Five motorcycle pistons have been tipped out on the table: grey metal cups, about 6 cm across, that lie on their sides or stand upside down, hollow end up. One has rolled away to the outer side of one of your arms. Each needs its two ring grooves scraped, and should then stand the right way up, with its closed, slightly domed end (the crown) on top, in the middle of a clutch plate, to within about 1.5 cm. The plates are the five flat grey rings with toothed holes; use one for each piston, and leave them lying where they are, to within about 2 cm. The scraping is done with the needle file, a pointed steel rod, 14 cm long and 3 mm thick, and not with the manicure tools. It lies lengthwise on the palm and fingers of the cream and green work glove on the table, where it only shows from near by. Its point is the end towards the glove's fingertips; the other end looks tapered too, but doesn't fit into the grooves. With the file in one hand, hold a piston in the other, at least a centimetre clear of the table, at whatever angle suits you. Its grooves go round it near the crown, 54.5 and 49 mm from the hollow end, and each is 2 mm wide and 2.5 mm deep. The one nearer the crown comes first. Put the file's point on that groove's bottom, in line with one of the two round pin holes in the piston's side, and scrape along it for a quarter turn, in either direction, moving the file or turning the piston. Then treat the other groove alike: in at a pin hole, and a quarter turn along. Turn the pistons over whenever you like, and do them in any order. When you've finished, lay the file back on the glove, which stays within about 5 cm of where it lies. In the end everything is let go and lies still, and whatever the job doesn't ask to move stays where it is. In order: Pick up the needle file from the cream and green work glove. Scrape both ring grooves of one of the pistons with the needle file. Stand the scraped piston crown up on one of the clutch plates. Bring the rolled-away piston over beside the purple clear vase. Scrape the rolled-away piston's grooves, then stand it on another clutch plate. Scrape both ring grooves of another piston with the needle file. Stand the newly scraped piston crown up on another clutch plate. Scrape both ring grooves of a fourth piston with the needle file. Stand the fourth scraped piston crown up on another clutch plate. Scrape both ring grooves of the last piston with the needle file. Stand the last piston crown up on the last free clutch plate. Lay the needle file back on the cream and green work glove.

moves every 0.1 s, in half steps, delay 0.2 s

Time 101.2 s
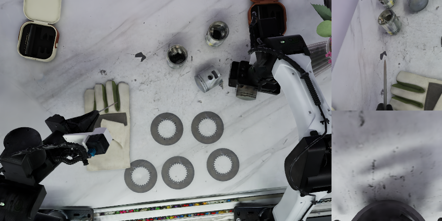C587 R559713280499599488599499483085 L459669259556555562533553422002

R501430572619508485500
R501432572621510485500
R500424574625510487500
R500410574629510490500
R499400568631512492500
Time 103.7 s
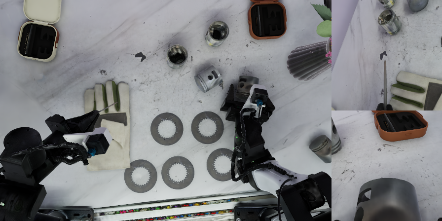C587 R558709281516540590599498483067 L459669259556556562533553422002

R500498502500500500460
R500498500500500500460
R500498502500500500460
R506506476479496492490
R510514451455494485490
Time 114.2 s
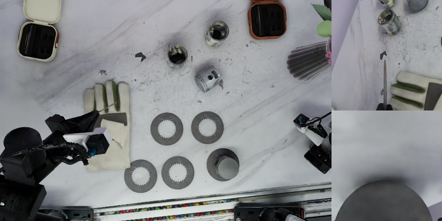C587 R616710234534592481568490573085 L459669259556556562533553422002

hold
hold
R498500498498500500460
R500500500498500500460
R500500500500500500460
R498500500500500500460
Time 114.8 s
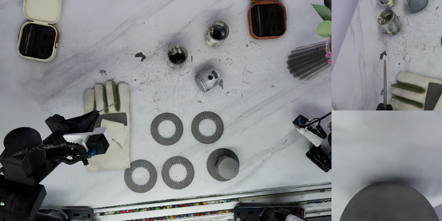C587 R616710234534592481568490573057 L459669259556556562533553422002

R498500500500500500460
R498500500500500500460
R496470494498506500490
R495438488498512500490
R484412525529526484490
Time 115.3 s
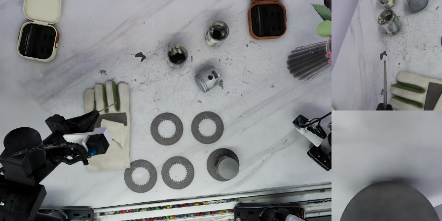C587 R616710234534592480568491573057 L459669259556556562533553422002

R475396570565540469490
R454406601593546463490
R445424614605550468490
R443446614612552478490
R443456614615552489490
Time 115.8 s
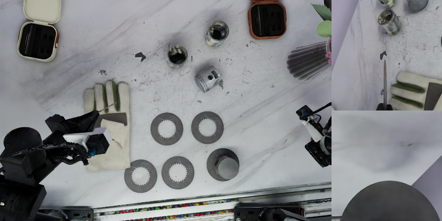C587 R608697243544590502575462555057 L459669259556556562533553422002

R443454618622550501490
R440446628629548512490
R440440632635546524490
R436436634638542533490
R434432633637536545490
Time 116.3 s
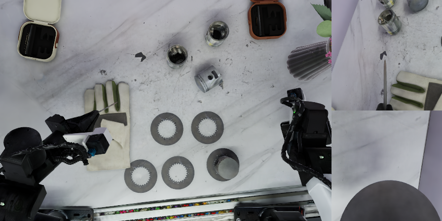C587 R594698258550578539582443509057 L459669259556556562533553422002

R432426633638532553490
R432432629634528560490
R431434621629522566490
R442456600608516558490
R453468585591512549490
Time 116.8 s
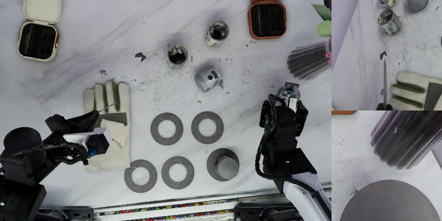C587 R581702274542557571591471469057 L459669259556556562533553422002

R469480560562508533490
R481488539539504517490
R488466531533504513490
R490464525527502508490
R491464519523500508490
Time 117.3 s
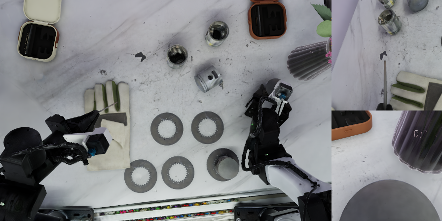C587 R577710280538547580592492461057 L459669259556556562533553422002

R491464519522500506490
R491464519520500506490
R491464519520500506490
R493464519520500506490
R495466518518502505490
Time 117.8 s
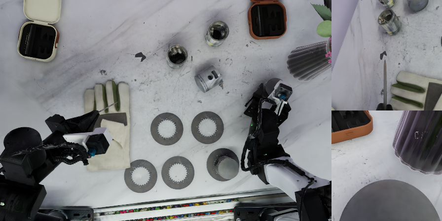C587 R576710280538546581592493461057 L459669259556556562533553422002

R497472516516502505490
R497478512510502503490
R499484508508502503490
R500490506
R500490504
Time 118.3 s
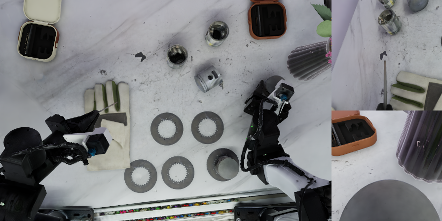C587 R576707282537541583592498460057 L459669259556556562533553422002

R500494504
R500494504
R498494504
R500496502
hold
hold
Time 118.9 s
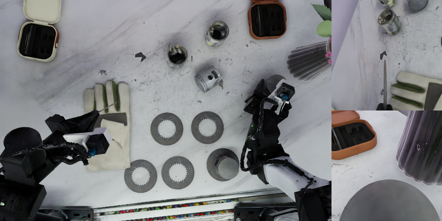C587 R576706283538540584591499460057 L459669259556556562533553422002

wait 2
R500506502502500500490
R500512504504500500490
R500520502
R500534498498498498490
R500534494494498498490
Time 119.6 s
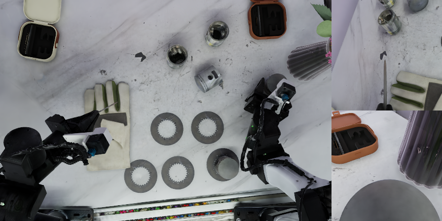C587 R575705284537538585591501459057 L459669259556556562533553422002

R501532492494498498490
R501526492494498498490
R501524492494498498490
R503522490494498498537
R503520490494498498537
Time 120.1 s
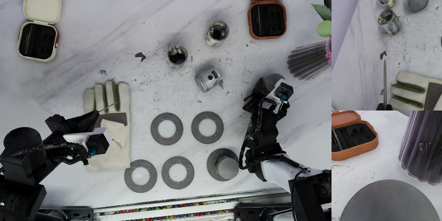C587 R575708284537538585591500459057 L459669259556556562533553422002

R503522490492498497531
R503530486488498497500
R503530486488500497500
R503522488490500497500
R501514492492500497500
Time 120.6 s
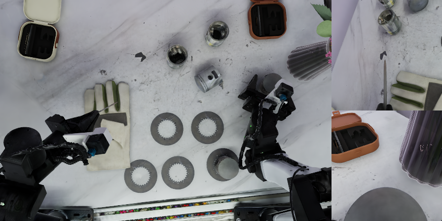C587 R576708284537538585591501459093 L459669259556556562533553422002

R482502503498474498500
R463494511500448498500
R455492511502426500500
R455484511506416500500
R454484504508410503500
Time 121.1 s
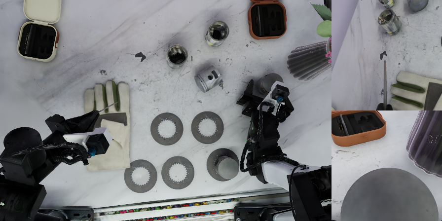C587 R574712282524542587597497475093 L459669259556556562533553422002

R450486500508408503500
R450488494508408505500
R451494488504408506500
R457494487504410506500
R461496487501412508500
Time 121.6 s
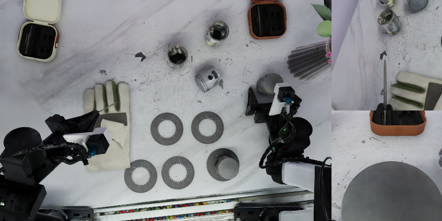C587 R573713281484543589598500518093 L459669259556556562533553422002

R469494490502424506500
R475496490500436506500
R481498493500454506500
R488496497500470506500
R488498495500482506500
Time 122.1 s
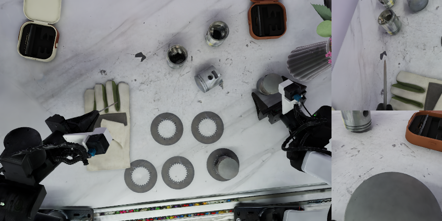C587 R573711283453541578585498552093 L459669259556556562533553422002

R490498495500488506500
R490496497500490506500
R492496497500492506500
R494494500500494506500
R496492502500494506500
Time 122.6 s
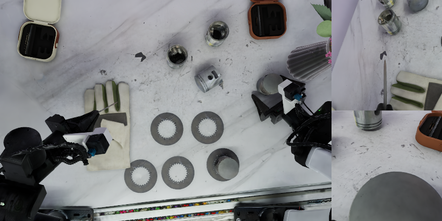C587 R573711282448541575582499557093 L459669259556556562533553422002

R496494502500496506500
R498496500
hold
hold
hold
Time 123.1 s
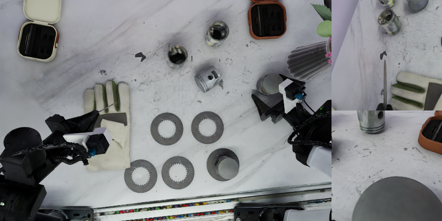C587 R572710282445539574581501559093 L459669259556556562533553422002

hold
hold
R500500500500500500460
R500500500500500500460
R500500500500500500460
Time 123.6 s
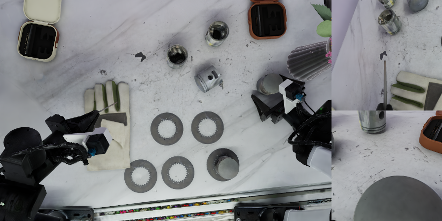C587 R572710282445539574580501559075 L459669259556556562533553422002

R500502500500500500460
R500502500500500500460
R500500500500500500460
R495480492492498503490
R487458481483498507490
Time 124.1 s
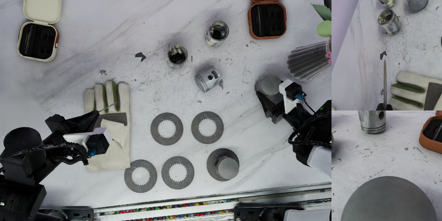C587 R572710282445539574580501559057 L459669259556556562533553422002

R448426476485482513490
R411396481493468517490
R375392486498454522490
R349400482496444526490
R342410474492442525490 L525484516520526502499
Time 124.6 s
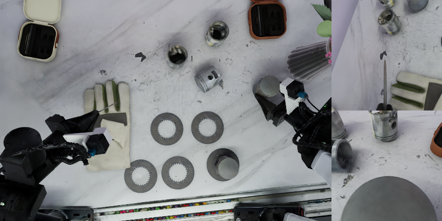C587 R563699280436541565574510567057 L459669259556556562533553422002

R344412472490442525490 L550470530540550505499
R346406472492442525490 L572462550558574506499
R349400475492442525490 L586450561570586507499
R367412478494448522490 L591438569580588502499
R383428481493454519490 L591434567586588501499
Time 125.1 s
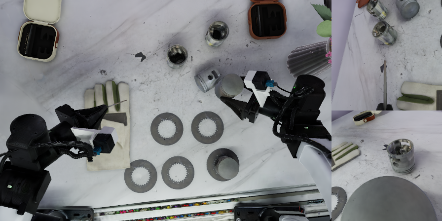C587 R532685276412534534542523588057 L466671266569550552510565425002

R417450484495466514490 L587442565587582497499
R439458487499476510490 L583448565583578494499
R465466491501486508490 L582460556567560493499
R479470492504490506490 L581470546551546494499
R486472495504492506490 L573482518531530494499
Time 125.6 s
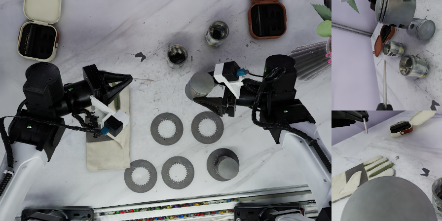C587 R517678275405529515523529593057 L480667284589531534483591461002

R488474495506492506490 L562490501514520495499
R488472497508492507490 L539492493504510496499
R488472497508492507490 L522490498502506498499
R490476497508494505490 L512492501
R492482497506496502490 L510492501
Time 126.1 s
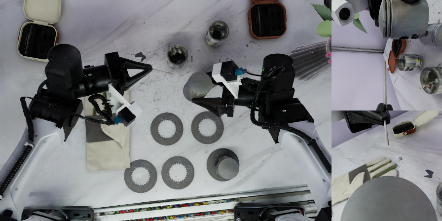C587 R516677275405528513522530593057 L489667286593527526480595474002

R496490498 L510494501
R498492500 L510494501
R500492500 L510496501
R500492500 L506500498
R500492500 L502504496
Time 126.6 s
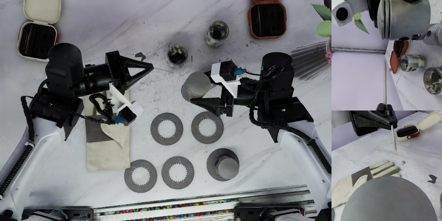C587 R515676274404527512519529594057 L490665286593526526480595476002

R500492500 L500502496
R500494500 L500502496
R500494500
hold
hold
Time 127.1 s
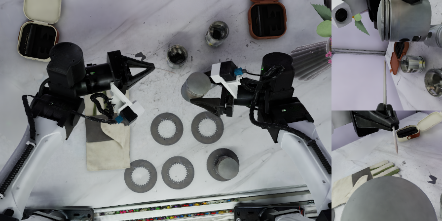C587 R515675274404526512519528594057 L490666286593526526480595475002

hold
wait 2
L513500509
L527500518502498498499
R502502502 L537504521
L537508521
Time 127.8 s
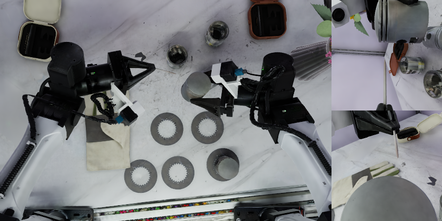C587 R515675274404526512519528594057 L492666286594526524480595474002

L529504516504494500499
L525498516506494500499
L513492511506494500499
L507490509508494501499
L499492508506494500499
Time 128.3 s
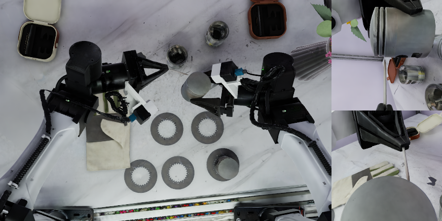C587 R515675274404526512519528594057 L499668286594526522480594473002

L499492508506494500499
L499492508506494500499
L497492508506494500499
L497492508506494498499
L497492508506496498499
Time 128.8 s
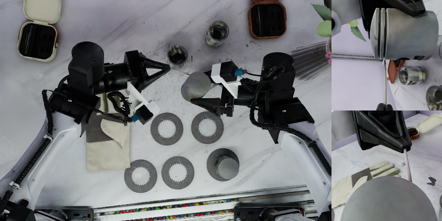C587 R515675274404526512519527594057 L499668286594527523480594473002

L498494506506496500499
L498496504
hold
hold
hold
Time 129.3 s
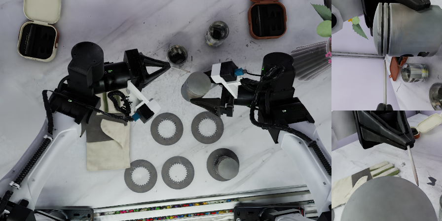C587 R515675274404526512519528594057 L499668288593526525480595474002

L500498498
L500498496
L498498496
L500498496
L500498498
L500498498
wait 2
